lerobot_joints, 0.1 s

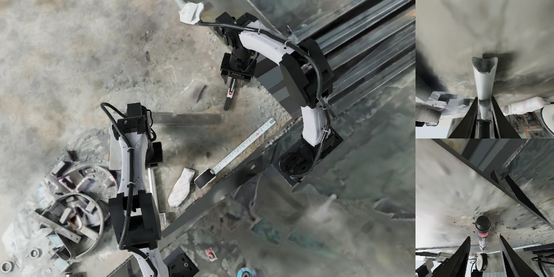R joints -2 117 81 -67 -15 51, 324 -264 24, -20 28 -94, -81 -58 0, 45. L joints -33 127 97 -77 1 0, 295 107 22, -24 14 -96, -54 -84 1, 20. Camera 91 57 1210, 13 -12 -99, -66 -76 0
{"right_j1.pos": -2.0, "right_j2.pos": 117.4, "right_j3.pos": 81.2, "right_j4.pos": -67.0, "right_j5.pos": -15.2, "right_j6.pos": 51.2, "right_grip.pos": 49, "left_j1.pos": -32.9, "left_j2.pos": 127.4, "left_j3.pos": 97.3, "left_j4.pos": -76.8, "left_j5.pos": 1.2, "left_j6.pos": -0.1, "left_grip.pos": 21}

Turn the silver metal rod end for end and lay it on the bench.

{"right_j1.pos": -2.0, "right_j2.pos": 118.3, "right_j3.pos": 79.8, "right_j4.pos": -65.1, "right_j5.pos": -15.7, "right_j6.pos": 52.2, "right_grip.pos": 49, "left_j1.pos": -32.9, "left_j2.pos": 127.5, "left_j3.pos": 95.7, "left_j4.pos": -74.7, "left_j5.pos": 1.0, "left_j6.pos": -0.3, "left_grip.pos": 0}
